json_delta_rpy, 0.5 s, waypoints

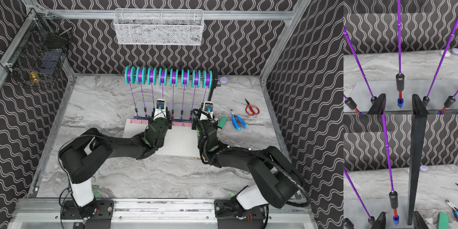R 374 -172 173, 98 -10 -18, -10 -99 -3, 31. L 390 12 163, 98 -9 -19, -9 -100 -1, 32. Camera -138 -21 921, 55 -1 -83, 0 -100 1

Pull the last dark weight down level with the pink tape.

{"right": {"position": {"x": 23.6, "y": 3.5, "z": -1.7}, "rotation": {"roll": -1.2, "pitch": 2.1, "yaw": 2.0}}, "left": {"position": {"x": 21.0, "y": -3.6, "z": 4.5}, "rotation": {"roll": 0.3, "pitch": 0.7, "yaw": 1.0}, "grip": 0.36}}
